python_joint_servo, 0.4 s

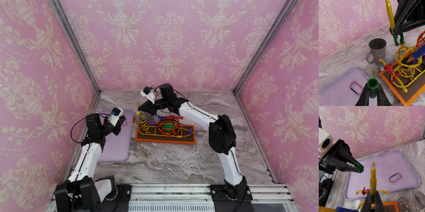R joints 40 126 108 -10 -48 -3, 380 164 238, -1 95 -32, 95 -9 -31, 6. L joints 13 63 35 -2 42 32, 332 266 203, 78 -50 -38, -59 -79 -17, 12. Camera -120 58 882, 63 0 -78, 0 -100 0
right.servo_j([0.701, 2.200, 1.891, -0.174, -0.845, -0.056])
right.gripper.move(0.006)
left.servo_j([0.230, 1.100, 0.607, -0.035, 0.724, 0.551])
left.gripper.move(0.012)

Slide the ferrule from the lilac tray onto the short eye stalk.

right.servo_j([0.702, 2.194, 1.892, -0.150, -0.855, -0.055])
right.gripper.move(0.000)
left.servo_j([0.231, 1.100, 0.607, -0.035, 0.724, 0.551])
left.gripper.move(0.000)
